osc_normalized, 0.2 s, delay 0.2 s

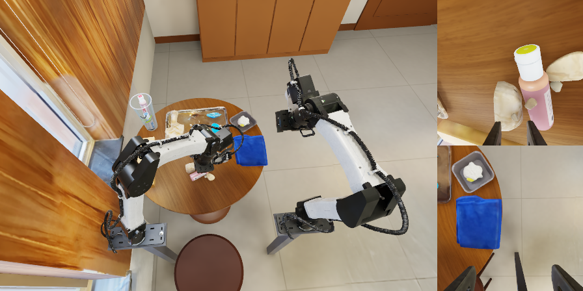R 284 -262 249, 47 0 -88, 0 -100 0, 69. L 248 68 63, 21 24 -95, -96 -14 -25, 23. Camera -193 2 900, 53 -2 -85, -7 -100 -3

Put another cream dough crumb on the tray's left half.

[0.000, 0.000, 0.000, 0.000, 0.000, 0.000, -0.48, 0.000, 0.000, 0.000, 0.002, 0.002, 0.001, 0.50]
